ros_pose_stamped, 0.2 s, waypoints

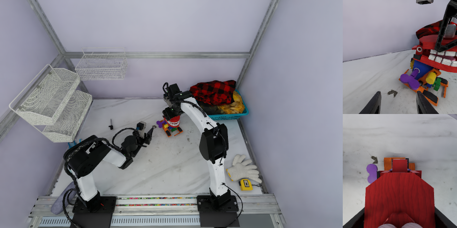R 447 -83 172, 33 20 -92, 52 -85 0, 80. L 381 60 132, 91 -40 -10, -40 -92 2, 47. Camera -105 -70 883, 62 -1 -79, -1 -100 1
right_pose: {position: {x: 0.4469, y: -0.0830, z: 0.1722}, orientation: {x: -0.944, y: -0.267, z: -0.188, w: 0.051}}
right_gripper: {position: 0.0801}
left_pose: {position: {x: 0.3808, y: 0.0597, z: 0.1316}, orientation: {x: 0.728, y: -0.145, z: 0.655, w: 0.142}}
left_gripper: {position: 0.0468}

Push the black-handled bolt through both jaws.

right_pose: {position: {x: 0.4469, y: -0.0831, z: 0.1722}, orientation: {x: -0.944, y: -0.266, z: -0.188, w: 0.051}}
right_gripper: {position: 0.0382}
left_pose: {position: {x: 0.3878, y: 0.1089, z: 0.1171}, orientation: {x: 0.761, y: -0.090, z: 0.634, w: 0.101}}
left_gripper: {position: 0.0477}
